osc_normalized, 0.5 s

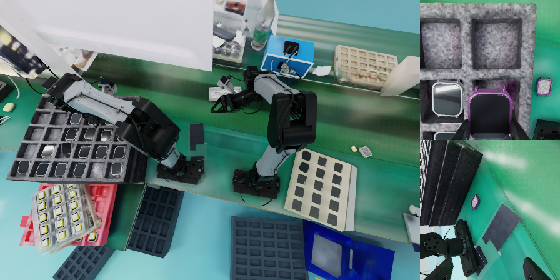R 254 48 132, -24 79 -56, 51 -39 -77, 72. L 123 417 190, 29 6 -96, 16 -99 -2, 41. Camera -120 14 765, 34 6 -94, 17 -98 0

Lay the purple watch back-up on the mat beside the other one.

[0.113, 0.004, 0.052, 0.032, 0.347, -0.222, -0.52, 0.215, -0.307, 0.091, -0.286, -0.203, -0.098, 0.23]
